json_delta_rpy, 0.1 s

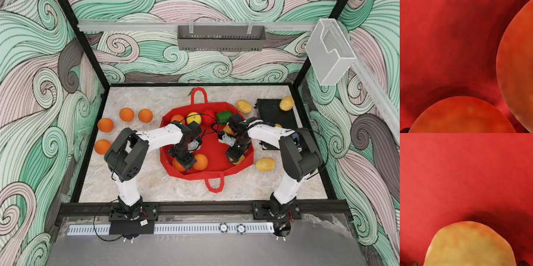R 249 -146 35, -5 12 -99, 77 -63 -11, 74. L 213 105 41, -8 3 -100, -73 -69 4, 84. Camera -200 33 949, 54 -1 -84, -1 -100 1

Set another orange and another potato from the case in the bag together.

{"right": {"position": {"x": 0.6, "y": -1.8, "z": 16.8}, "rotation": {"roll": -0.1, "pitch": 0.2, "yaw": 0.0}, "grip": 0.78}, "left": {"position": {"x": 1.0, "y": 0.1, "z": 17.4}, "rotation": {"roll": 0.1, "pitch": 0.2, "yaw": -0.1}}}
